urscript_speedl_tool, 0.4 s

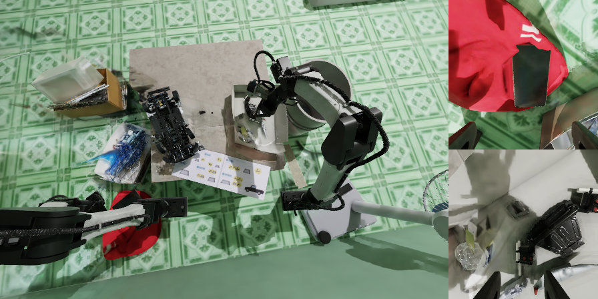R 159 663 310, -43 90 -10, 43 30 85, 41. L -522 778 -114, -6 99 -16, -68 8 73, 90. Camera 962, 1 98 20, 100 -1 0

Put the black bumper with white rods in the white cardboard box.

speedl(in_tool([0.010, -0.007, -0.093, 0.00, 0.00, 0.00]), a=5) # right
rq_move(144) # right
speedl(in_tool([0.000, 0.000, 0.000, 0.00, 0.00, 0.00]), a=5) # left
rq_move(10) # left
